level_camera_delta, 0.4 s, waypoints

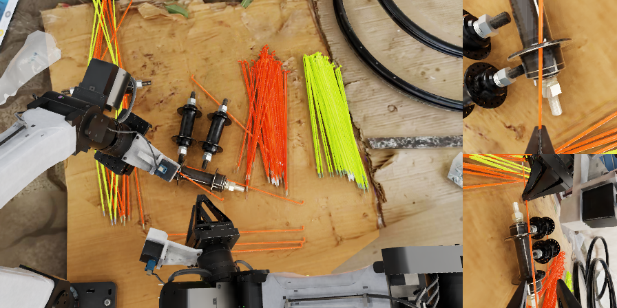R -55 721 148, -27 30 92, 31 -87 38, 30. L -161 754 259, 32 94 10, -52 26 -81, 2. Camera 802, 0 95 32, 100 0 0

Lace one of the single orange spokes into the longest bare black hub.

R500500500500500500501 L482492515506503508498
